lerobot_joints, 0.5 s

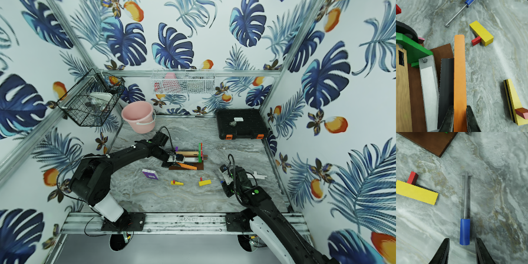R joints 22 41 21 -37 -5 -8, 180 -216 61, 45 28 -84, 52 -85 0, 33. L joints -20 101 64 -35 39 75, 280 48 90, -8 -66 -74, -96 25 -12, 14. Camera -56 -61 808, 63 0 -78, 0 -100 0
{"right_j1.pos": 22.3, "right_j2.pos": 40.7, "right_j3.pos": 20.6, "right_j4.pos": -37.2, "right_j5.pos": -4.5, "right_j6.pos": -7.8, "right_grip.pos": 35, "left_j1.pos": -20.0, "left_j2.pos": 100.7, "left_j3.pos": 64.4, "left_j4.pos": -35.5, "left_j5.pos": 39.3, "left_j6.pos": 75.3, "left_grip.pos": 15}

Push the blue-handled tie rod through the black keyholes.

{"right_j1.pos": 22.5, "right_j2.pos": 41.5, "right_j3.pos": 22.5, "right_j4.pos": -40.3, "right_j5.pos": -3.1, "right_j6.pos": -6.2, "right_grip.pos": 34, "left_j1.pos": -20.0, "left_j2.pos": 100.7, "left_j3.pos": 64.4, "left_j4.pos": -35.5, "left_j5.pos": 39.3, "left_j6.pos": 75.3, "left_grip.pos": 0}
